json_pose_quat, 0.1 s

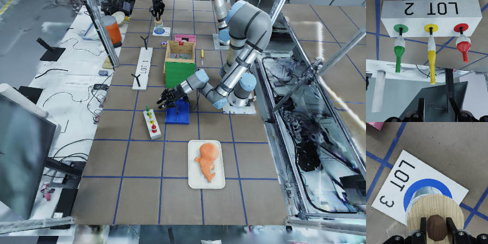R 686 -508 137, 0 0 -100, 86 51 0, 25. L 576 578 224, 81 32 -49, -37 93 0, 33. Camera 455 1131 1014, -2 -48 -87, -100 -1 3
{"right": {"position": [0.686, -0.508, 0.137], "rotation": [0.001, 0.494, 0.869, 0.001], "gripper": 0.025}, "left": {"position": [0.576, 0.578, 0.224], "rotation": [0.495, -0.162, 0.849, 0.092], "gripper": 0.033}}

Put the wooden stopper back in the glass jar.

{"right": {"position": [0.685, -0.516, 0.137], "rotation": [0.003, 0.494, 0.869, 0.002], "gripper": 0.000}, "left": {"gripper": 0.032}}
